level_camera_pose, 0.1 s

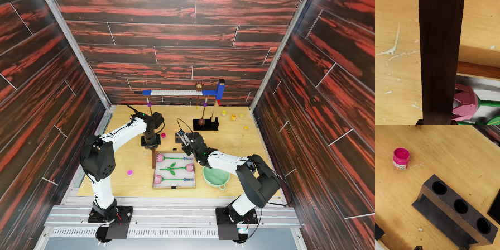R 7 739 474, -40 56 73, 72 -31 62, 28. L -182 759 435, -1 100 -1, 99 1 16, 20. Camera 859, 2 78 63, 100 -2 0
R502685369460556573572469562028 L455690359499600499599501516020

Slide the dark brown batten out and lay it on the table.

R497692353460575552552472581028 L444693361500600501598500518000
